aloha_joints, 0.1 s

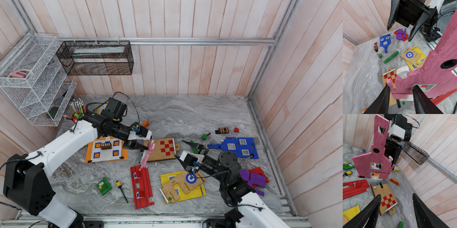R joints 27 43 18 20 -27 -36, 227 -106 237, 59 80 -7, 69 -46 56, 60. L joints -26 94 78 -48 51 73, 269 23 220, -9 -82 -56, -94 26 -23, 43. Camera -124 -62 877, 64 -1 -77, -1 -100 0
[-0.448, 1.632, 1.355, -0.834, 0.893, 1.272, 0.46, 0.479, 0.742, 0.317, 0.343, -0.476, -0.634, 0.64]

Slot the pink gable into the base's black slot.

[-0.528, 1.638, 1.428, -0.723, 1.035, 1.346, 0.34, 0.479, 0.742, 0.317, 0.343, -0.476, -0.634, 0.63]
